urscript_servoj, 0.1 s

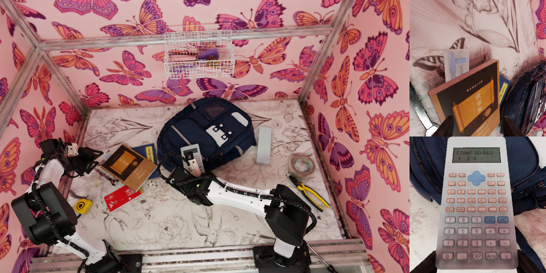R joints 59 99 72 -39 32 42, 277 -7 121, 62 3 -78, 15 -99 8, 78. L joints 28 102 69 -34 37 -26, 399 400 105, 56 -39 -73, 51 -54 67, 49. Camera -96 -45 983, 54 -1 -84, -5 -100 -3
servoj([1.0373, 1.7337, 1.2526, -0.6734, 0.5522, 0.7403]) # right
rq_move(41) # right
servoj([0.4935, 1.7763, 1.2107, -0.5881, 0.6461, -0.4618]) # left
rq_move(119) # left

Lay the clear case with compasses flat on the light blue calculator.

servoj([1.0581, 1.6954, 1.2358, -0.4823, 0.4105, 0.4977]) # right
rq_move(90) # right
servoj([0.3816, 1.9626, 1.4939, -0.8846, 0.3382, -0.4897]) # left
rq_move(115) # left
